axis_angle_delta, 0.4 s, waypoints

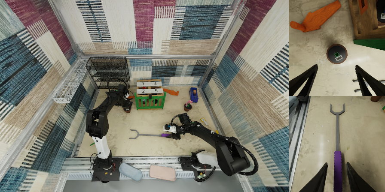R 186 -132 54, 4 69 -72, 100 -7 -2, 46. L 414 209 110, 25 -8 -96, -29 -96 1, 90. Camera -124 30 897, 64 1 -77, -1 -100 -2

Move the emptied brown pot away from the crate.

right rotation: 0.71 0.66 0.24 0.1; gripper: 4.6
left position: 1.5 -0.7 -5.9; rotation: 0.02 0.09 1.00 8.0; gripper: 9.1
